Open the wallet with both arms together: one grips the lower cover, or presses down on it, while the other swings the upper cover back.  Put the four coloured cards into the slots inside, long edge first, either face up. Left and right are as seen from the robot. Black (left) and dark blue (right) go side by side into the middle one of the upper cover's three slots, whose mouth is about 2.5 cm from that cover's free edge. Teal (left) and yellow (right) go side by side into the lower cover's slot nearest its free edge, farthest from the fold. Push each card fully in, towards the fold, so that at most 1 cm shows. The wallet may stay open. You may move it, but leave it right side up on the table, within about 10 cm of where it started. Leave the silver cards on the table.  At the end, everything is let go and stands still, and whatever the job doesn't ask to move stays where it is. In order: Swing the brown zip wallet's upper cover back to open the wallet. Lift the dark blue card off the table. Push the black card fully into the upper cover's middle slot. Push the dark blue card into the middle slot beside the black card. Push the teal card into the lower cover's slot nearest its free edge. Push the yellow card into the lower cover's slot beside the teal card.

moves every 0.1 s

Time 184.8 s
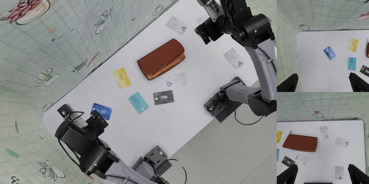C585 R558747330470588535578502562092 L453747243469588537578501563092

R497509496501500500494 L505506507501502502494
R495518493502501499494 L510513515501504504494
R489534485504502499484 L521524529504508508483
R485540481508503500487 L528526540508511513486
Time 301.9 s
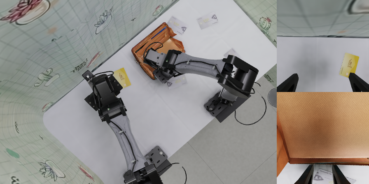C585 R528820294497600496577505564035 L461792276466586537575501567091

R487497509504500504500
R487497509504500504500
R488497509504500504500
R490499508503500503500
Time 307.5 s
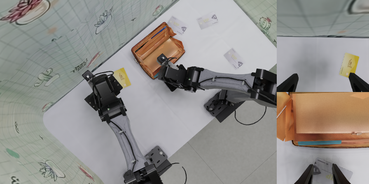C585 R532815292479596519577504564035 L461792276466586537575501567091

R503512491477497482500
R503510493482497486500
R503507494486497489500
R502505497491497493500
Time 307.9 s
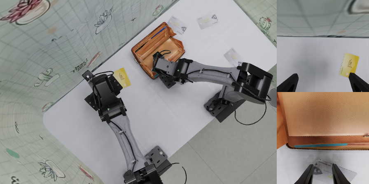C585 R532818291490599504577505563035 L461792276466586537575501567091

R499504501494497495500
R497504504496497496500
R496503506497497497500
R495503506498498497500
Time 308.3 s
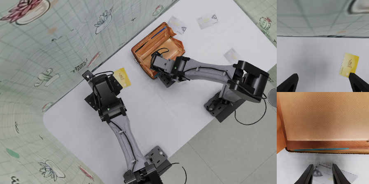C585 R531819292491600502577506564035 L461792276466586537575501567091

R495503507498498497500
R496503505498498497500
R498502504498498498500
R499501502498498498500
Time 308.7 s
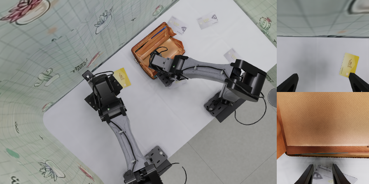C585 R530820293492600501577505564035 L461792276466586537575501567091

R499501502498498498500
R499501502
R499501502
R499501502
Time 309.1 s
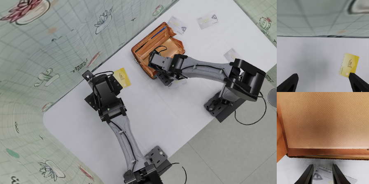C585 R530820293492600501576506564035 L461792276466586537575501567091

hold
R502501499
R502501499
hold
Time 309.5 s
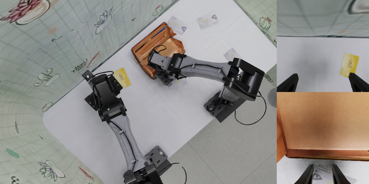C585 R530820293493600500576505565035 L461792276466586537575501567091

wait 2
R498500502
R495500504
R493500505
R493499506
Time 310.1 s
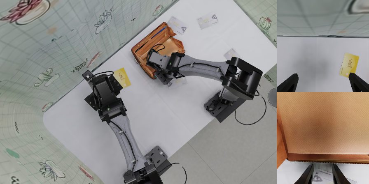C585 R528820294494600499576505565035 L461792276466586537575501567091

R494499505
R494499505
R493500506
R491500508
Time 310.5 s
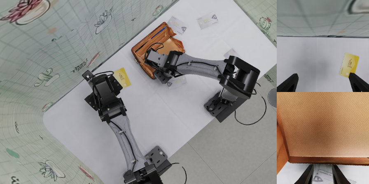C585 R528820295496600497576505565035 L461792276466586537575501567091

R490500508502500502500
R489499508503500503500
R489499508503500503500
R488499509503500504500
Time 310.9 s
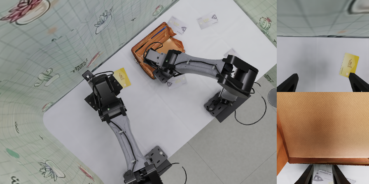C585 R528820295498600496576504565035 L461792276466586537575501567091

R488499509503500504500
R488498510504500505500
R488498509504500505500
R488498509504500505500
R488497509504500505500
R487497510504500505500
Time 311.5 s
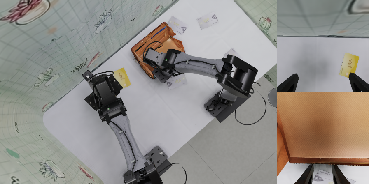C585 R527820295497600496576505565035 L461792276466586537575501567091

R488497509504500504500
R493499506503500502500
R499501503
R501501502
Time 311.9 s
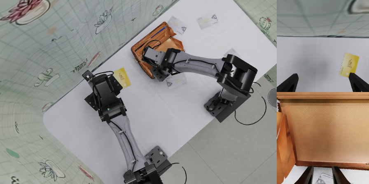C585 R524819297493600498576506565035 L461792276466586537575501567091

R501501502
R501501502
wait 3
R504498498
R506496495
R509491491
R512487489
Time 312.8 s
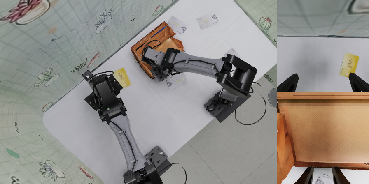C585 R525819297494600500576505565035 L461792276466586537575501567091

R514482487502501502500
R517480484503501504500
R521485483508501507500
R521490485514501511500
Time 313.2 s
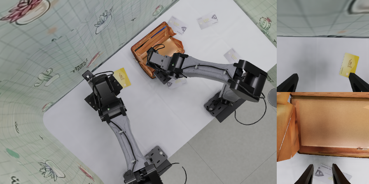C585 R528814295489599507574503567035 L461792276466586537575501567091

R517493489518501515500
R509491495522501520500
R503490499522502522500
R501490501522502522500
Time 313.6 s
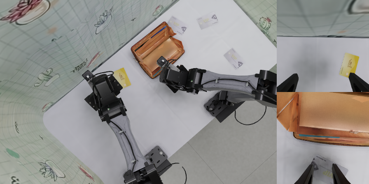C585 R534813292475593527571498571035 L461792276466586537575501567091

R498490502517503519500
R497491503513503516500
R496492503507504512500
R497495502504503509500
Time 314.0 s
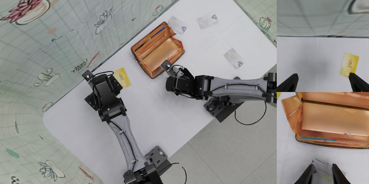C585 R533811293465585540571496570035 L461792276466586537575501567091

R498496500501503507500
R500498498500502506500
R500499497499501505500
R501499496499501505500
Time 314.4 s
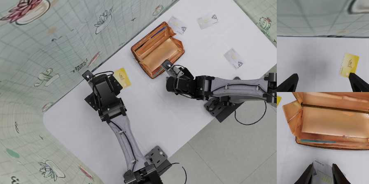C585 R533811293464583541572497570035 L461792276466586537575501567091

R500499497499501504500
R499499497499501503500
hold
hold
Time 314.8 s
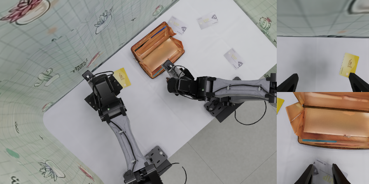C585 R533810293461583541573500569035 L461792276466586537575501567091

hold
hold
R501490500 L510501492498500498500
R501480500 L519503483497501497500
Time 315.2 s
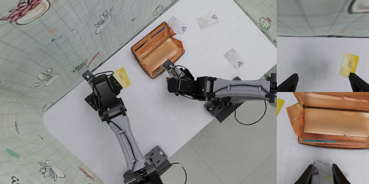C585 R533810293461582541573500569035 L462792276466587537575501567091

R494462500499496498500 L532506471495502496500
R486447499499492495500 L542507461494502495500
R469446498498477489505 L538505465495501495500
R459457495498462480505 L528505471495500496500
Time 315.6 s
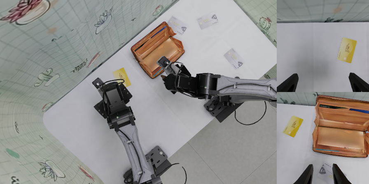C585 R524791293455580539566502575038 L472793268471589535577500564091

R452481493498451475514 L516506480496499497500
R448496489497444476512 L510506486496499498500
R447513487496440481522 L507504490497499498500
R443519487495438486516 L505502492
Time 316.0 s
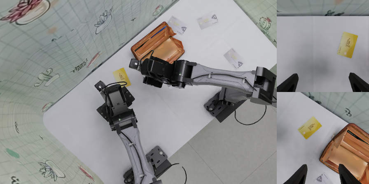C585 R505789294459589518525492596062 L474794265472590533576500565091

R443534488495438492530 L505501493
R443544488494438497522 L505501493
R456550488494450500516 L504501494
R463549490495463504505 L503501496
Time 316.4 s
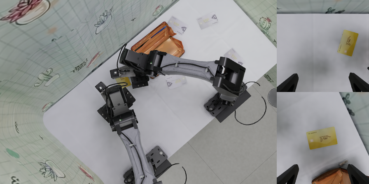C585 R491805292465593495476497597090 L475794264473591532576500565091

R475541492496476506500 L502501497
R482534495496485506500
R490531496496491504500
R495530496495493502500
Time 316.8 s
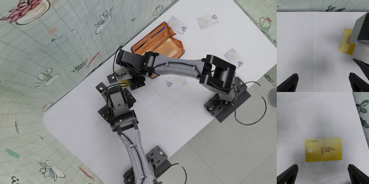C585 R486813291462592490464495593091 L475795263473591531576500565091

R497522496495495501500
R498516497495495501500
R499512497495496500500
R500512496495496499500
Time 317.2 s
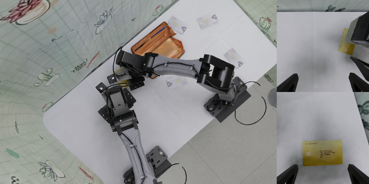C585 R485815291460591490463494593091 L475795263473591531576500565091

R502512496495496499500
R502512496495496498500
R502511496495497498500
R502507497496498499500
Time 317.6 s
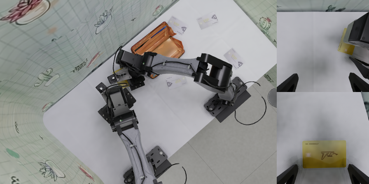C585 R486818291461591487461497592091 L475795263473591531576500565091

R501502497
R500499498
hold
hold
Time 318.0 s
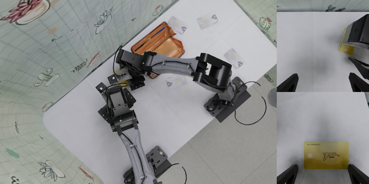C585 R485818290461591484460499592091 L475795263473591531576500565091

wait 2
R501500503500500499500
R501502504
R501503506500499498500
R501504506
R500504504
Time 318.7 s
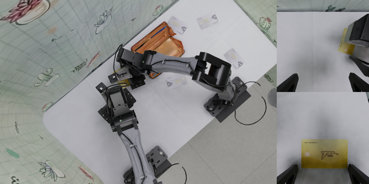C585 R486819291462591484460499592091 L475795263473591531576500565091

R499500503
R498498501
R498497501
R498497501
R498497501
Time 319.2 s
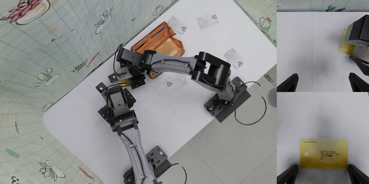C585 R486820291462591484459499591091 L475795263473591531576500565091

R498498501
hold
hold
hold
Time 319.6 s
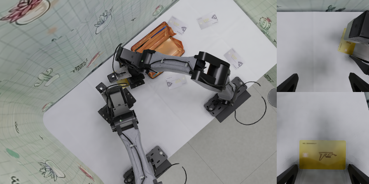C585 R485819292462591484459499591091 L475795263473591531576500565091

hold
R500502500500500499500
R500505500
R501507500
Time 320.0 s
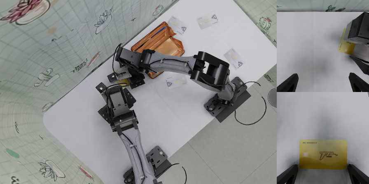C585 R486820292464592484459500591091 L475795263473591531576500565091

R501508500
R501506500
R501506500
R501506500
R501506500
R501506500
R501506500
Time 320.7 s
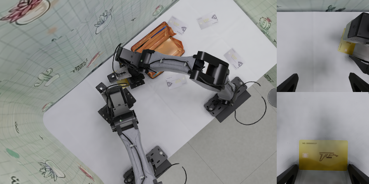C585 R485820292463591483459500591091 L475795263473591531576500565091

R502506500
R503506500
R504506501
R504506501501501497500
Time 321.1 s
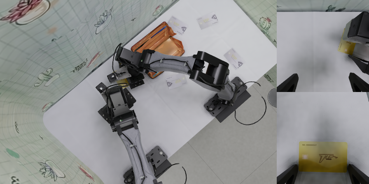C585 R485820291462591482459500591091 L475795263473591531576500565091

R505506501501501497500
R505506501501500497500
R505506501501500497500
R505504500501500497488
R504502500500500497488
R504502501501500497493
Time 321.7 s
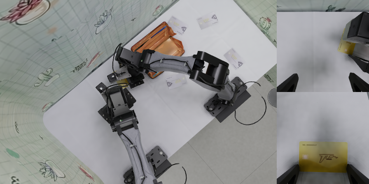C585 R485820291462591482459501591086 L475795263473591531576500565091

R504502501501501497494
R504502501501501497494
R504502501501501497494
R504502501501501497504
R504502501501501497500
R504502502
R503501502
R503501502
R503501502
R503501502
R503501502
R503501502
R502493501 L497500492499500499500
R501484499 L494500483497500498500
R500473495 L490501466493501496500
R499462492 L487502452490501493500
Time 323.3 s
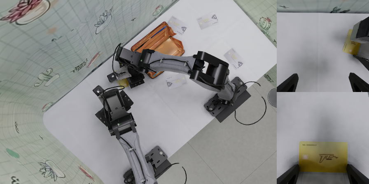C585 R486820292464592484459500591086 L471793259471591530574501567091

R505457483500506500500 L491505446488502491500
R512452476500511504500 L498507448488504489500
R530447466500520508500 L505508459489506489500
R544445460500528510500 L508508469491506490500
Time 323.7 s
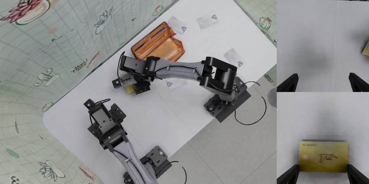C585 R496816283470595488468501595086 L466793246475594523573503568091

R552449467500536513500 L511507480493506491500
R550454478501542516500 L511505487495505493500
R554463494501549517500 L510504491497504494500
R558470504502552517500 L509504492497503494500
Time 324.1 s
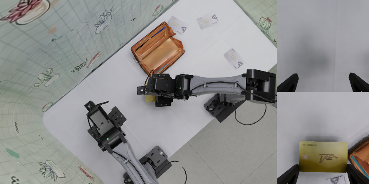C585 R520810274465593504501496600086 L467794243478595521575503566091

R559477516502554517500 L508503493498502495500
R562484524501554516500 L508504493498501495500
R560492534501551514500 L507503494498501496500
R558498539501547512500 L505502496498500497500
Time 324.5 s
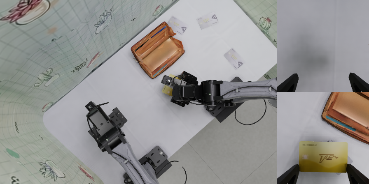C585 R540809281463589526547494588086 L468794242481596520576501565091

R547500538501539511500 L503501497
R539500536501533510500
R526496526501524509500
R517494518501517508500
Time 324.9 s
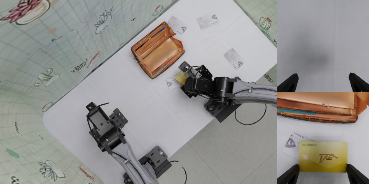C585 R553813291470587538572495569086 L469794241483597519576501565091

R506491510501510507500
R501490506501506507500
R497488503501504507500
R497488503501503507500
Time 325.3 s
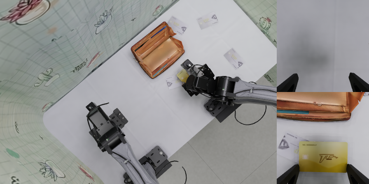C585 R555814292471588539574495567086 L469794241483597519576501565091

R497488503501503507500
R496488503501503507500
R496489502501503506500
R497492502501502504500
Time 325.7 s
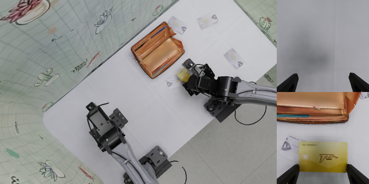C585 R555812293468586540576498565086 L469794241483597519576501565091

R497494501501501503500
R497494501
R497495501
R497496501
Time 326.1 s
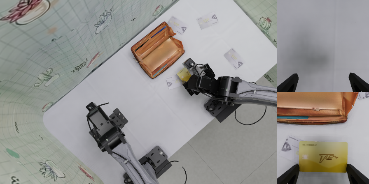C585 R555812293468586541577498564086 L469794241483597519576501565091

R497496500
R497496500
R498497500
hold
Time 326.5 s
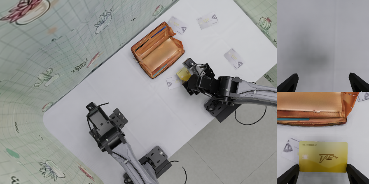C585 R554811293467585541577499564086 L469794241483597519576501565091

hold
hold
R500507503495502497500
R500514507491504494500
R497517508489504493500
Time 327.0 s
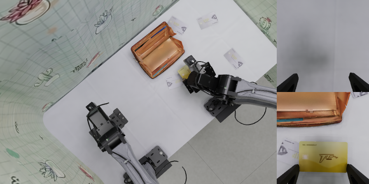C585 R556812296474588540581497559086 L469794241483597519576501565091

R492519505488500493500
R485512503492497498500
R482505504495496503500
R480502504497495505500
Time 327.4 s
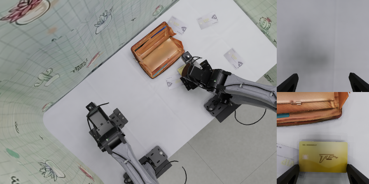C585 R556817297482592534583495556086 L469794241483597519576501565091

R481501506498495505500
R482501506498495504500
R483502505498495503500
R485501502498495503500
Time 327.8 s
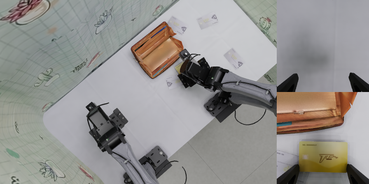C585 R554817300481592533582496557086 L469794241483597519576501565091

R488501500499495503500
R490500499499496503500
R491501499498496503500
R492501498498496502500
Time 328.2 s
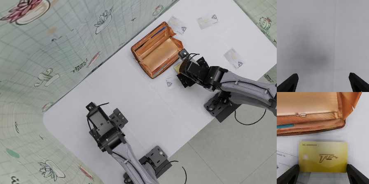C585 R553817300480592533582497557086 L469794241483597519576501565091

R492501498498496502500
R493501498499497502500
R495501499
R497501499
